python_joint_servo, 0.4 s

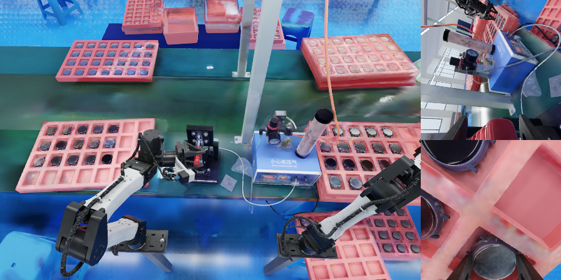R joints -58 114 93 -60 -1 -5, 219 -662 96, 9 -13 -99, -81 -59 0, 48. L joints -17 65 35 4 60 91, 237 83 222, 17 -96 -22, -41 14 -90, 54. Camera -196 35 978, 56 2 -83, 3 -100 0
right.servo_j([-1.016, 1.982, 1.618, -1.044, -0.009, -0.080])
right.gripper.move(0.048)
left.servo_j([-0.303, 1.139, 0.609, 0.072, 1.043, 1.588])
left.gripper.move(0.054)

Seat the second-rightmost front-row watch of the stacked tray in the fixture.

right.servo_j([-1.011, 1.850, 1.581, -1.022, -0.013, -0.084])
right.gripper.move(0.045)
left.servo_j([-0.303, 1.103, 0.795, -0.305, 1.037, 1.348])
left.gripper.move(0.052)
